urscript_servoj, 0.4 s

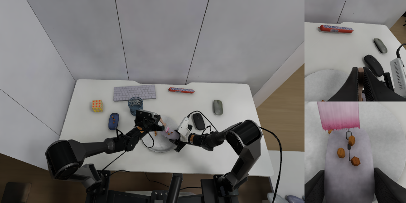R joints 30 104 -21 -32 -37 5, 237 -74 57, 36 62 -69, 86 -51 -1, 56. L joints -53 81 -31 -32 -28 -4, 273 23 220, 70 -59 -40, -41 -79 45, 5. Camera -109 46 1029, 50 1 -86, 2 -100 0
servoj([0.5159, 1.8239, -0.3668, -0.5645, -0.6535, 0.0839]) # right
rq_move(113) # right
servoj([-0.9313, 1.4199, -0.5343, -0.5578, -0.4843, -0.0701]) # left
rq_move(242) # left

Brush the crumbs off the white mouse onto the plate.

servoj([0.5262, 1.8157, -0.3547, -0.5654, -0.6693, 0.0744]) # right
rq_move(217) # right
rq_move(255) # left
